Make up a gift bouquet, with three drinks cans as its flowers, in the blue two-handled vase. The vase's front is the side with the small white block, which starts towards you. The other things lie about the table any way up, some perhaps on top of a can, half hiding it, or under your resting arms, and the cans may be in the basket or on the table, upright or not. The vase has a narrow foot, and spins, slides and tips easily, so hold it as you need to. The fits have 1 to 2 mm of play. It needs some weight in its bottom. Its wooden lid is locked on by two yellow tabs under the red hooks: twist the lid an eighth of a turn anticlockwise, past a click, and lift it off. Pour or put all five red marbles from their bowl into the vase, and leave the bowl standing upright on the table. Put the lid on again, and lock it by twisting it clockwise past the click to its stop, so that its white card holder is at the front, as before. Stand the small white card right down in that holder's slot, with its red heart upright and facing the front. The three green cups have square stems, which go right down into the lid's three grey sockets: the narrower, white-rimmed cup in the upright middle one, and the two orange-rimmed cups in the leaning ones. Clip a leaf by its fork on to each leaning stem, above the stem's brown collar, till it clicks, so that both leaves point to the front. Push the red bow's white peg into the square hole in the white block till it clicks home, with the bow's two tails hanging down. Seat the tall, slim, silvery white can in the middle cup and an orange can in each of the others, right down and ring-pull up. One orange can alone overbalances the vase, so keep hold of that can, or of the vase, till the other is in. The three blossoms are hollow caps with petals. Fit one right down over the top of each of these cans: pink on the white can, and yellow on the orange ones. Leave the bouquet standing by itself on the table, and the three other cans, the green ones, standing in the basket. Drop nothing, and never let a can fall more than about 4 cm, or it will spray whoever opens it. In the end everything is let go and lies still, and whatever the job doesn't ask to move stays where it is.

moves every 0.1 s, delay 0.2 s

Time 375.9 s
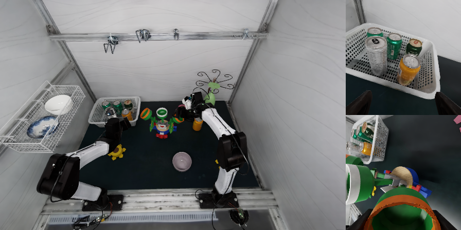C549 R505671396436570533577561519075 L410679396477536591595487529087

L471498517500493509500
L468500519500492508500
L476499512500494506500
L481498510501495504500
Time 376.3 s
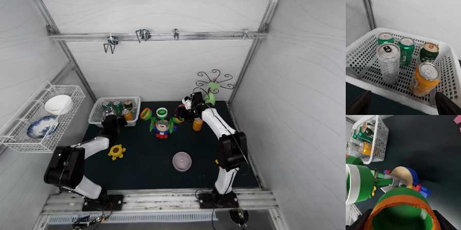C549 R505671396436570533577561519075 L401682402469536588594496535087

L484497509501495503500
L484498510501495503500
L484499509501495502500
L487499506501496502500
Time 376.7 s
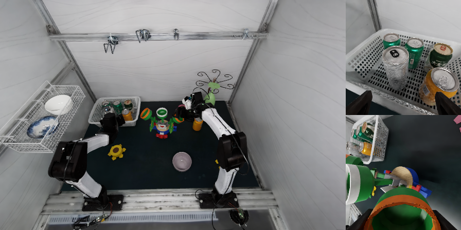C549 R505671396436570533577561519075 L397683405465537586593500538087

L488497506502496501500
L490496506502497501500
L490496507503497501500
L491496506503497500500
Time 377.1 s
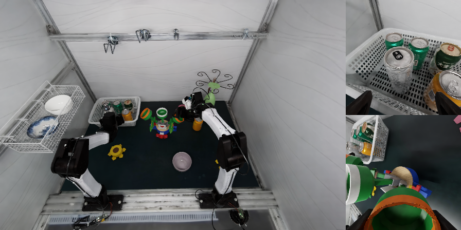C549 R505671396436570533577561519075 L394685407463538585592502539087

L492496505502498500500
L493495505502498500500
L495494504503498500500
L496495503
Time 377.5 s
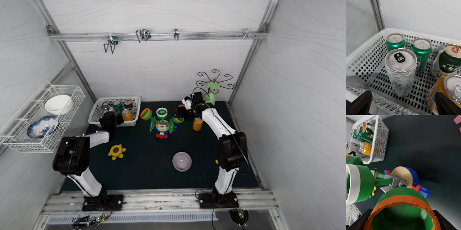C549 R505671396436570533577561519075 L393685409462537585592503540087

L497496501
L497495501
L497495501
L496495501
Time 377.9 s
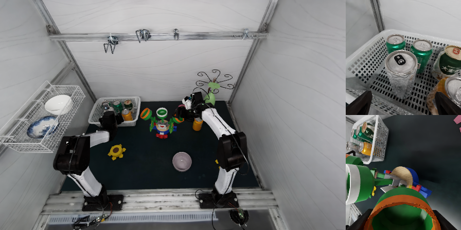C549 R505671396436570533577561519075 L392685409462537585592502540087

L497496500
L497497500
L497497500
L498498500
L498499500
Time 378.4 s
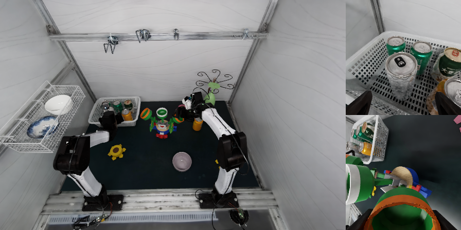C549 R505671396436570533577561519075 L392685409462535585591502540087

hold
hold
hold
L499501502
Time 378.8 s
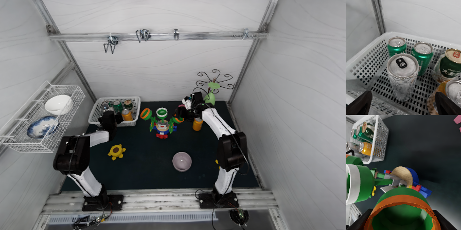C549 R505671396436570533577561519075 L392684409461535585591502541087

L497503505
L494506512
L492509517
L492511520
L495509519
L497507517500503499500
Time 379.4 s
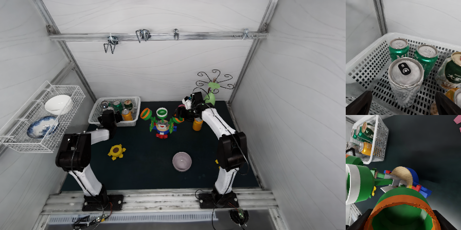C549 R505671396436570533577561519075 L388686414458535584590502544087

L501505512500503499500
L501504510500504500500
L502505509499504500500
L501506510499503500500
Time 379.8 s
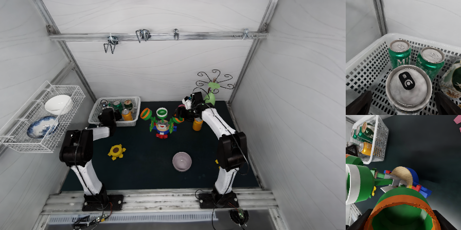C549 R505671396436570533577561519075 L386688418458535584590501544087

L501506510499503500500
L502506508499503500500
L502506506499503500500
L502506506499503500500
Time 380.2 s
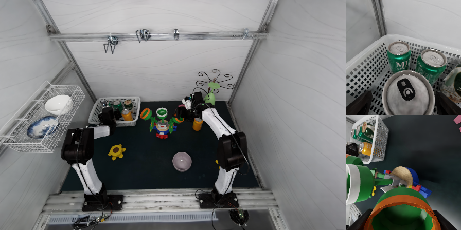C549 R505671396436570533577561519075 L385689420458535584590501544087

L503504505499503500500
L503504504499504500500
L504503503499504500500
L504504502499503500500
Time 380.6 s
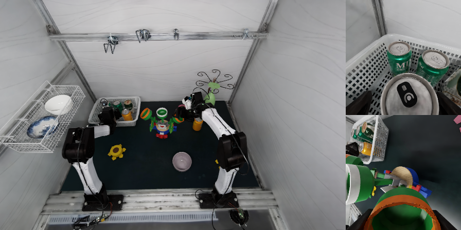C549 R505671396436570533577561519075 L384689421458535584590501545087

L504503502499503500500
L505503502499503501500
L504503502499503501460
L503502501499502500460
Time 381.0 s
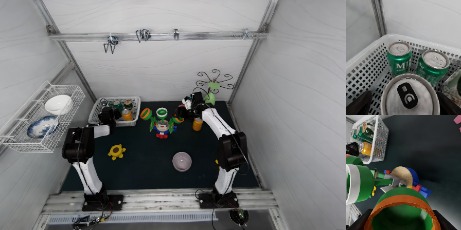C549 R505671396436570533577561519075 L384690422459535584590501544087

L502501501499501500460
L501501500499500500460
L501501500499500500460
L501501500500500500460
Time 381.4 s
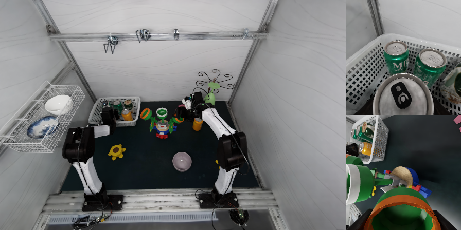C549 R505671396436570533577561519075 L385690422461535585591501542057

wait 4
L501497498499500500490
L501493496498500500490
L500486496497500500490
L500478495497500500490
L500466493497500500490
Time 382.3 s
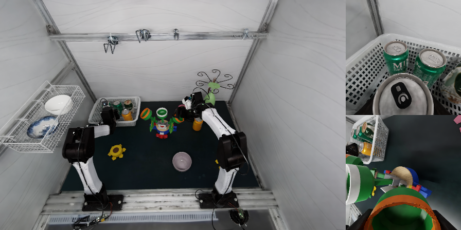C549 R505671396436570533577561519075 L385690422461536585591502542057

L500454492
L500440493
L500426496505499500490
L499429499509499500490
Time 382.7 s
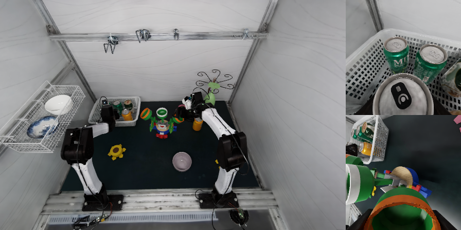C549 R505671396436570533577561519075 L385689420462546580591506541057

L496426499512498501490
L495427498512497502490
L501427499512498502490
L507423500513499503490
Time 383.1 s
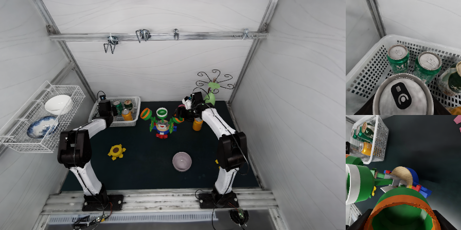C549 R505671396436570533577561519075 L385680420462547579591506540057

L505429498514499503490
L508426498514499504490
L508424497513499505490
L509415499513500505490
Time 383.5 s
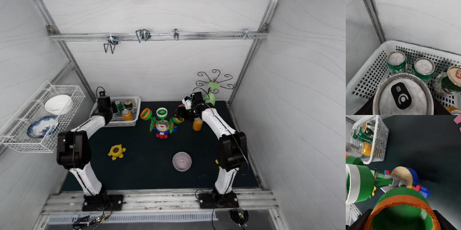C549 R505671396436570533577561519075 L388673421463547580592507539057

L505421498514499504490
L506417497515500505490
L512413492514501505490
L509422492513500504490
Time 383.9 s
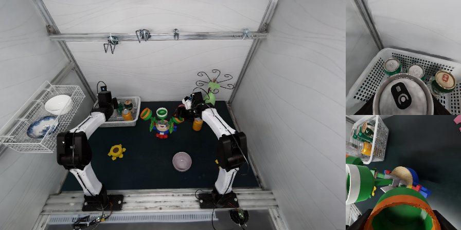C549 R505671396436570533577561519075 L391663423464545582593509536057

L516413490515502504490
L509425488514500503490
L516418485514502503490
L510427485514501502490
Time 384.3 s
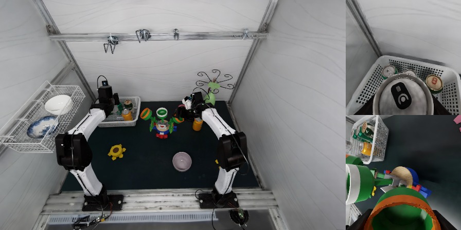C549 R505671396436570533577561519075 L397653424467543584594511532057

L518418483515503502490
L512426484515501502490
L521419481515504501490
L514428482514502501490
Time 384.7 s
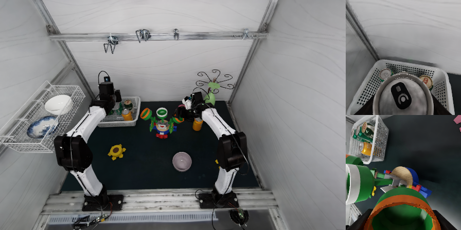C549 R505671396436570533577561519075 L404645423471542586596512527057

L522421478514505500490
L513429480514503500490
L524425476515506499490
L517434479514505498490
